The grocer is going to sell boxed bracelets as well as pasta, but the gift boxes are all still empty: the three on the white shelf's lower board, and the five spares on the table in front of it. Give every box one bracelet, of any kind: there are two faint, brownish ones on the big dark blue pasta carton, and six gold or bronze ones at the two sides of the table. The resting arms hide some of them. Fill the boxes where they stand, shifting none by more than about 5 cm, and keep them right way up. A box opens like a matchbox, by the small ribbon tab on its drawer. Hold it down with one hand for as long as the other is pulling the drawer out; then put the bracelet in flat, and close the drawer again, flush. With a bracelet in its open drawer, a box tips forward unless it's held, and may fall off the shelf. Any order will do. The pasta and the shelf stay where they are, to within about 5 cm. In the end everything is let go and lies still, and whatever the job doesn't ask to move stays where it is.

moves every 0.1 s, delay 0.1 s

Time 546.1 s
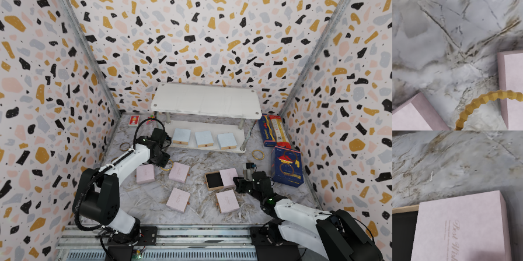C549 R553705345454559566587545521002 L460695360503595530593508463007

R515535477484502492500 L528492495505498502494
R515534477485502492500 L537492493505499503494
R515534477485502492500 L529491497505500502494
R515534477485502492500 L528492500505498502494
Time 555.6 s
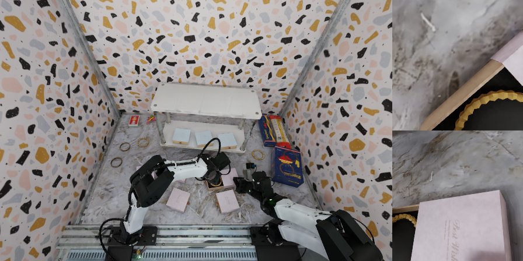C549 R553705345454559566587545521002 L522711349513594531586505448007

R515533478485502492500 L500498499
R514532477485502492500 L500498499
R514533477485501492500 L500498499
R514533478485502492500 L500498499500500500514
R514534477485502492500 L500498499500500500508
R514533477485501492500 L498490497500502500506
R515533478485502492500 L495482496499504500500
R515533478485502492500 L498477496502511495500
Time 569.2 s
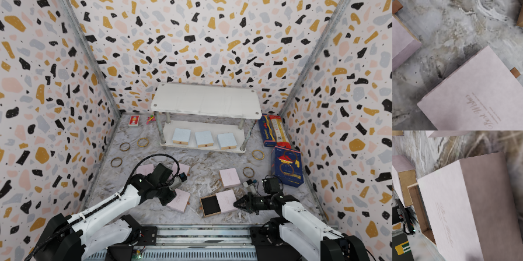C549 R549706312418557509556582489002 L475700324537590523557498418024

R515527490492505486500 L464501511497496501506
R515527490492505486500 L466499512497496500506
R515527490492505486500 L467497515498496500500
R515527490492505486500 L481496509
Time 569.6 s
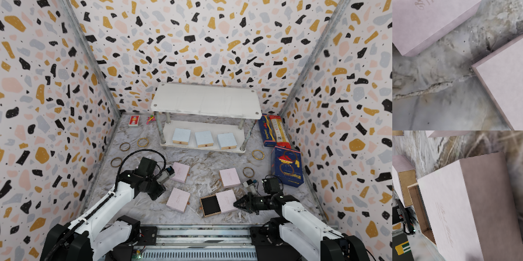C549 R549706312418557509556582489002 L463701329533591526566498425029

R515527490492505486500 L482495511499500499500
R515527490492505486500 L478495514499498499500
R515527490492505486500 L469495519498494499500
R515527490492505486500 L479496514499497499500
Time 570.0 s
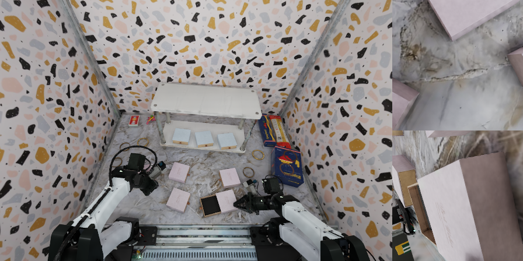C549 R549706312418557509556582489002 L454700334530591529572498430029

R515527490492505486500 L480496514499497499506
R515527490492505486500 L477496515499496499506
R515527490492505486500 L468495521499493499500
R515527490492505486500 L477496516499496499500
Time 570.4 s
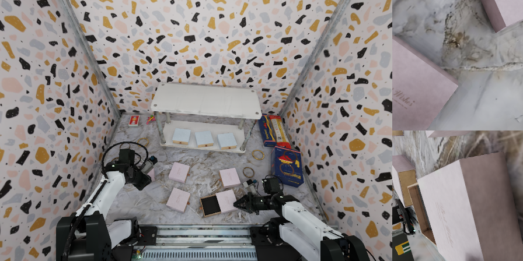C549 R549706312418557509556582489002 L442699340525592531579499439035

R515527490492505486500 L478496516499496499500
R515527490492505486500 L475497517499495499500
R515527490492505486500 L467496521499492499500
R515527490492505486500 L477497516499495499500
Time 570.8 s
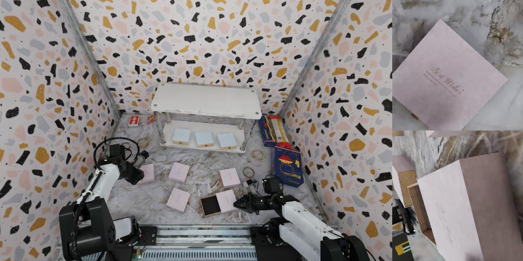C549 R549706312418557509556582489002 L433699345521592533584500445035

R515527490492505486500 L477497516499495499505
R515527490492505486500 L473497517499494499505
R515527490492505486500 L464497521498491500500
R515527490492505486500 L475499515498494499500
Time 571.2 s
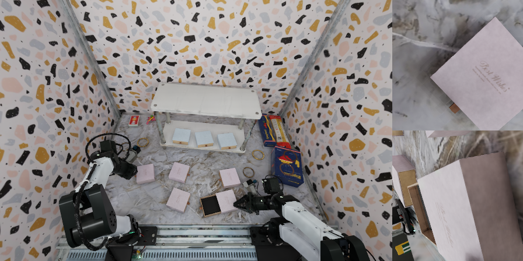C549 R549706312418557509556582489002 L423698350518592534589500454039

R515527490492505486500 L476499514498494499500
R515527490491505486500 L473500515497493500500
R515527490492505486500 L464499519497490500500
R515527490492505486500 L462501520497489500500
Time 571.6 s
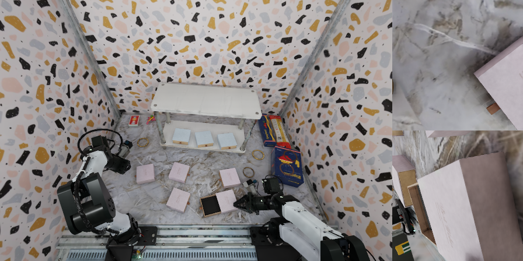C549 R549706312418557509556582489002 L414697356514592535592501461039

R515527490492505486500 L466502517497490499500
R515527490491505486500 L471504514497491499500
R515527490492505486500 L477504512497492499500
R515527490492505486500 L485504507497494498500
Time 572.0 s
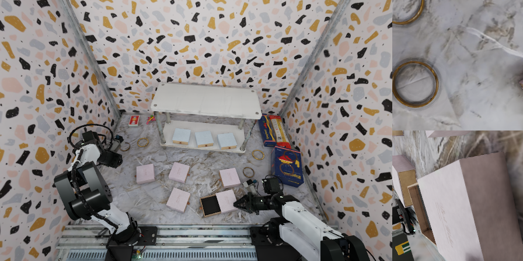C549 R549706312418557509556582489002 L401696362509593537596502471039

R515527490492505486500 L489507507497495498500
R515527490492505486500 L491509506497496498500
R515527490492505486500 L491511506497497498500
R515527490491505486500 L492511506498497498500
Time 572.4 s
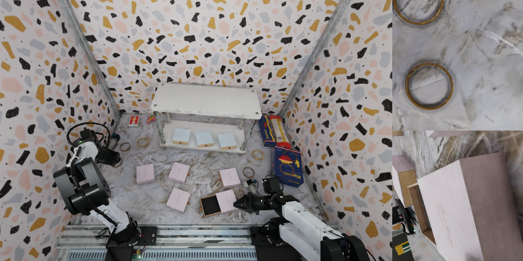C549 R549706312418557509556582489002 L399697364508593536597502474039

R515527490492505486500 L491509507499497499500
R515527490492505486500 L492508508
R515527490492505486500 L491508508
R515527490492505486500 L492508508
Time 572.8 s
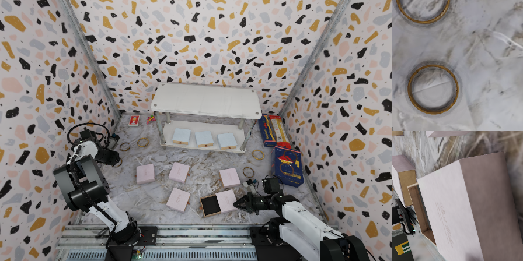C549 R549706312418557509556582489002 L397699365508593535597501476039

R515527490491505486500 L493507505
R515527490491505486500 L495505504
R515527490492505486500 L496504503
R515527490492505486500 L497503503
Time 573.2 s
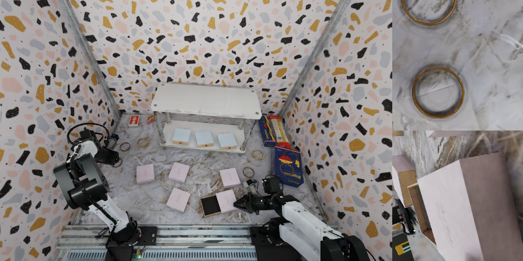C549 R549706312418557509556582489002 L396700366507593536597501476039

R515527490492505486500 L497504503
R515527490492505486500 L497504502
R515527490491505486500 L497504502
R515527490492505486500 L497504502
R515527490492505486500 L497504502
R515527490492505486500 L498504502
R515527490491505486500 L498504501
R515527490492505486500 L500503501
R515527490492505486500
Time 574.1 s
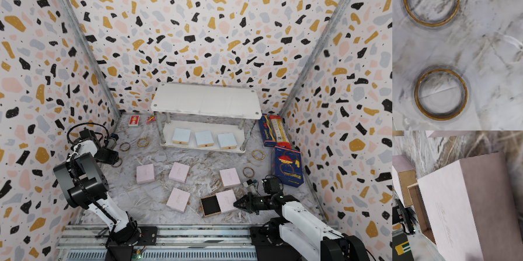C549 R549706312418557509556582489002 L395701367508593535597501477039

R515527490492505486500
R515527490491505486500 L502509508501499500510
R515527490492505486500 L504517516503499501510
R515527490492505486500 L508527518503499501505
R515527490491505486500 L512534515
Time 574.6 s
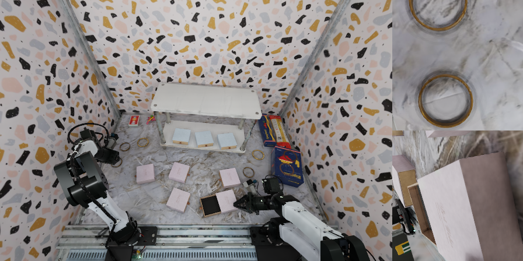C549 R549706312418557509556582489002 L394703369506593537598502478048

R515527490492505486500 L513534507
R515527490492505486500 L509531503499501500500
R515527490492505486500 L505523501500500501500
R515527490492505486500 L503519500500500503500
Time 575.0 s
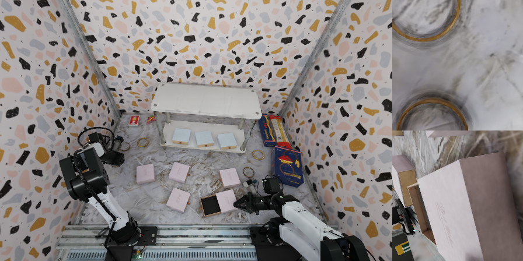C549 R549706312418557509556582489002 L396712372506593537598502478048

R515527490491505486500 L506518497499501502500
R515527490491505486500 L507518495498501500500
R515527490492505486500 L509520493496501498500
R515527490492505486500 L510521490494501497500
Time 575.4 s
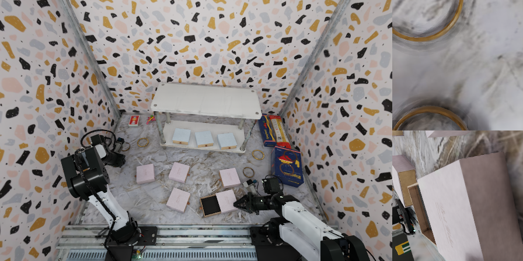C549 R549706312418557509556582489002 L396716372505593537598504479048

R515527490492505486500 L509518490494501497460
R515527490492505486500 L509518490494501497460
R515527490492505486500 L507517490494501499472
R515527490492505486500 L505517490494500500493
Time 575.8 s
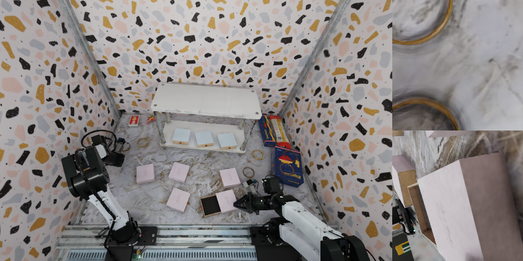C549 R549706312418557509556582489002 L398716372508592538598501478006

R515527490492505486500 L504517489494500500500
R515527490492505486500 L504517489494500500500
R515527490492505486500 L504517489494500500500
R515527490492505486500 L506504486493502498497
R515527490492505486500 L508491482492503496497
R515527490491505486500 L517477478491507497497
R515527490492505486500 L525464478493512498497
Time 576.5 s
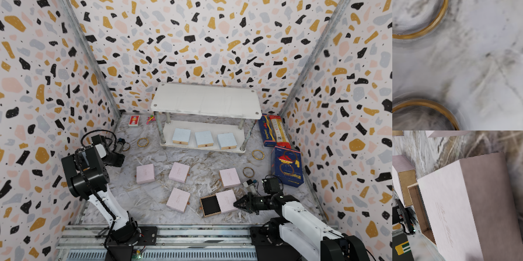C549 R549706312418557509556582489002 L399716371509594534597499477004

R515527490492505486500 L534461477496514500497
R515527490492505486500 L540463477498515501497
R515527490492505486500 L542474477498514501497
R515527490492505486500 L545487471497513500497
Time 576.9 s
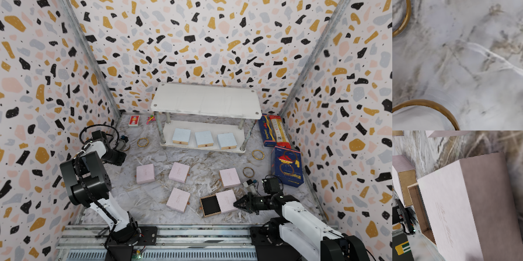C549 R549706312418557509556582489002 L406705367512594532595499467004

R515527490492505486500 L545495467496512500497
R515527490492505486500 L545497468496512500497
R515527490492505486500 L543495471497512501497
R515527490492505486500 L542495471498511501497
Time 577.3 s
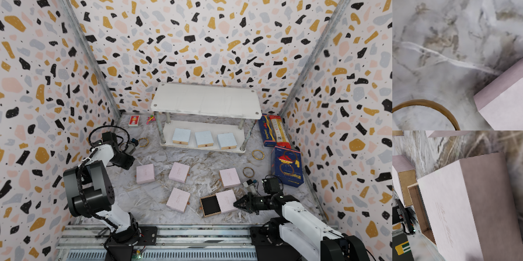C549 R549706312418557509556582489002 L420702360515595528590498456004

R515527490492505486500 L542497469497511500497
R515527490492505486500 L530498475497507500497
R515527490492505486500 L529499475496506500497
R515527490492505486500 L532499473496507500497
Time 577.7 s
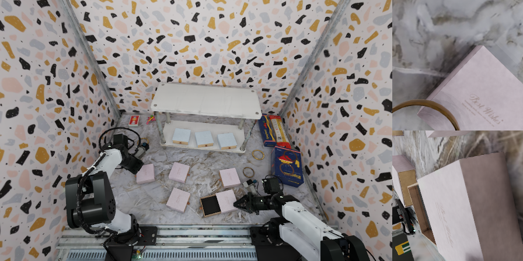C549 R549706312418557509556582489002 L433701355518595526584499445004

R515527490492505486500 L539499468496508500497
R515527490492505486500 L530498474497506500497
R515527490492505486500 L528499475497506500497
R515527490492505486500 L530499474496506501497
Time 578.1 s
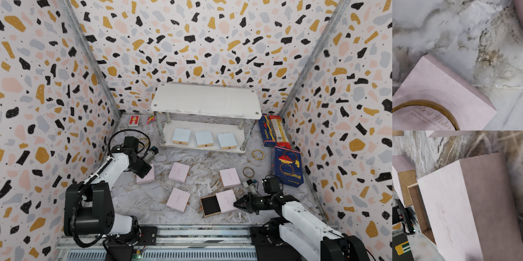C549 R549706312418557509556582489002 L443700350520595523579499438004

R515527490492505486500 L536500469496508501497
R515527490491505486500 L527499474496506500497
R515527490491505486500 L524500474497504500497
R515527490492505486500 L527500474497505501497
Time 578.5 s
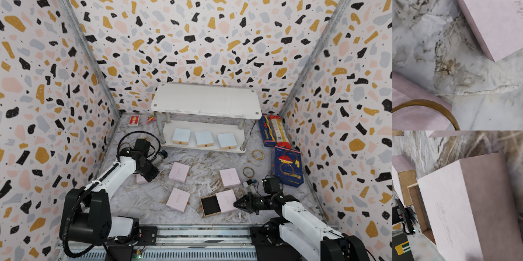C549 R549706312418557509556582489002 L453699345522595520573498431004

R515527490492505486500 L536499470497508501497
R515527490492505486500 L525499476497505501497
R515527490492505486500 L522500477497504501497
R515527490492505486500 L525500476497504501497
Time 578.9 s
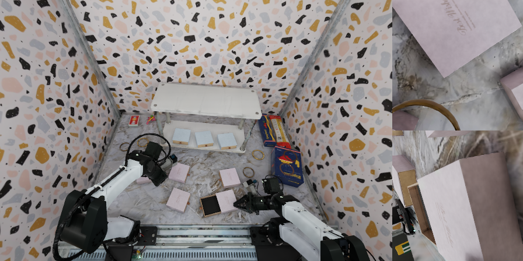C549 R549706312418557509556582489002 L464698340524596517566497425004

R515527490492505486500 L534499472498508501497
R515527490492505486500 L524498478498505501497
R515527490492505486500 L522497480498504501497
R515527490492505486500 L525496480499505501497
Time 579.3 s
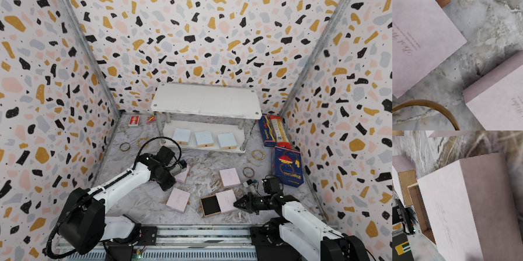C549 R549706312418557509556582489002 L475698333525596513559496420004

R515527490492505486500 L534495477499508500497
R515527490492505486500 L526495483499506500497
R515527490492505486500 L525497485498504501497
R515527490491505486500 L528497483498505501497
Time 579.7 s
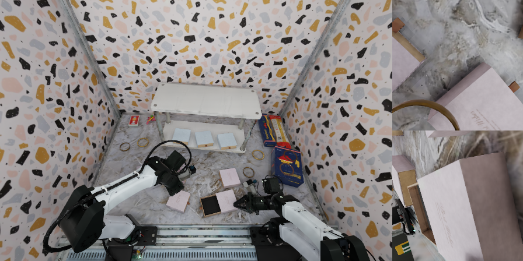C549 R549706312418557509556582489002 L485697328526596511552495415004

R515527490492505486500 L535496478498508501497
R515527490492505486500 L526497482499506501497
R515527490491505486500 L525497483499506501497
R515527490492505486500 L527497481499507501497
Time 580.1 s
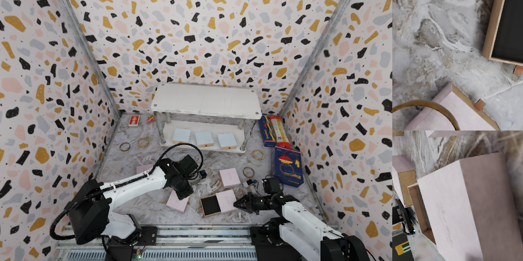C549 R549706312418557509556582489002 L495696323527596507544494410004

R515527490492505486500 L534496478499509501497
R515527490492505486500 L525497481499507501497
R515527490492505486500 L525498483499506501497
R515527490492505486500 L525500482499506501497
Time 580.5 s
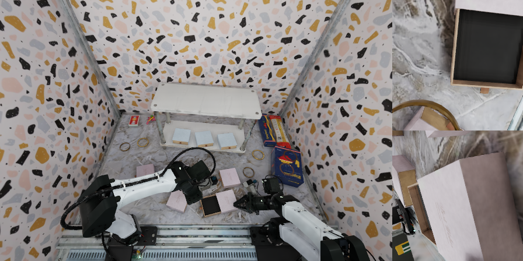C549 R549706312418557509556582489002 L506695317528596504535493407004

R515527490492505486500 L527500482499507501497
R515527490492505486500 L525500481499507501497
R515527490491505486500 L515499489499504501497
R515527490492505486500 L511501491499503501497
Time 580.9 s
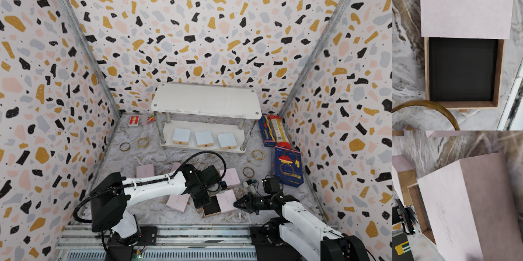C549 R549706312418557509556582489002 L514695313528596501529493404004

R515527490492505486500 L509504490
R515527490492505486500 L509506489
R515527490492505486500 L510506489499503501497
R515527490491505486500 L510504492
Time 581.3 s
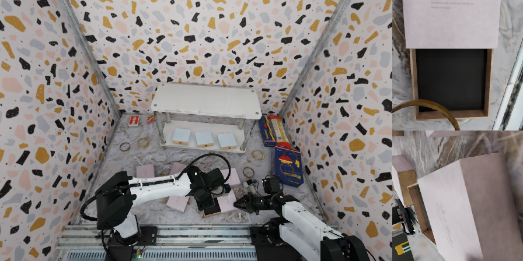C549 R549706312418557509556582489002 L517697311526597499527492404004

R515527490492505486500 L510502494
R515527490492505486500 L510502493
R515527490492505486500 L510502493500502499497
R515527490492505486500 L509502494
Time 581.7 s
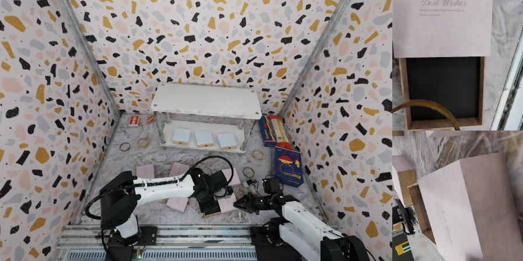C549 R549706312418557509556582489002 L519698309526597499526492404004

R515527490492505486500 L506501496
R515527490492505486500 L504500497
R515527490492505486500 L503499497
R515527490492505486500 L503499497
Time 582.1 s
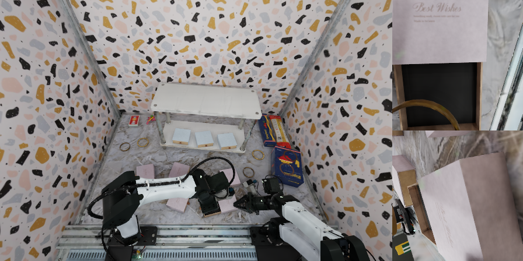C549 R549706312418557509556582489002 L521699309526596498525492404004

R515527490491505486500 L503500496
R515527490492505486500 L503500496
R515527490492505486500 L502500497
R515527490492505486500 L502500497
R515527490491505486500 L502500497
R515527490492505486500 L502500497
R515527490492505486500 L502500497
R515527490492505486500 L502500497
R515527490492505486500 L501499498
R515527490492505486500
R515527490492505486500
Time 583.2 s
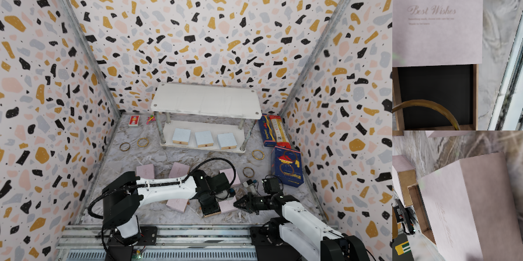C549 R549706312418557509556582489002 L521699308526596498524492403004

R515527490492505486500
R515527490492505486500 L507506499501499498497
R515527490492505486500 L513512498502499497497
R515527490492505486500 L513517496
R515527490492505486500 L508520495501499500497
R515527490492505486500 L501521497
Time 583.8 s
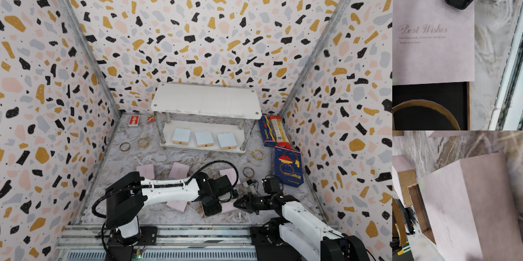C549 R549706312418557509556582489001 L526701307530595499524491403004

R515527490491505486500 L497521499
R515527490492505486500 L495520500
R515527490492505486500 L495519500
R515527490492505486500 L495514500
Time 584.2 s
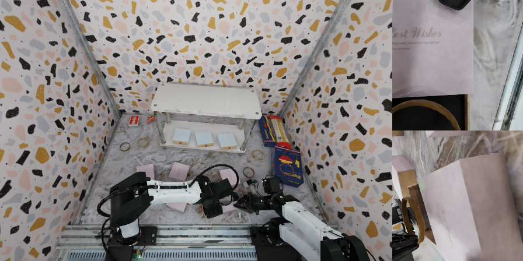C549 R549706312418557509556582489001 L527705306530595499524491403004

R515527490492505486500 L494512503
R515527490492505486500 L494511505500499502497
R515527490492505486500 L493512506500499503497
R515526490492505486500 L492512503502500503497
